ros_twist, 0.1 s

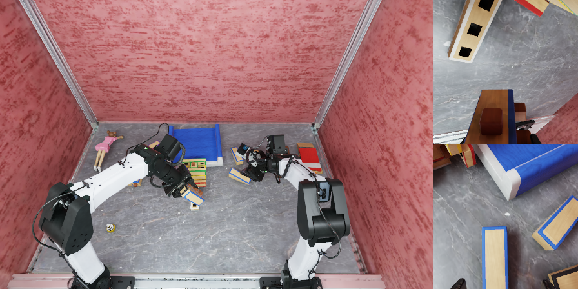R 415 -182 93, 41 56 -72, 87 -48 11, 56. L 283 28 138, -5 -55 -84, 54 -72 44, 42. Camera -126 -62 893, 64 0 -77, 0 -100 0

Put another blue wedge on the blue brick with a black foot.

right_twist: {linear: {x: 0.013, y: -0.015, z: -0.026}, angular: {x: 0.06, y: 0.03, z: -0.02}}
right_gripper: {position: 0.057}
left_twist: {linear: {x: -0.001, y: 0.001, z: 0.003}, angular: {x: 0.00, y: 0.00, z: 0.00}}
left_gripper: {position: 0.000}
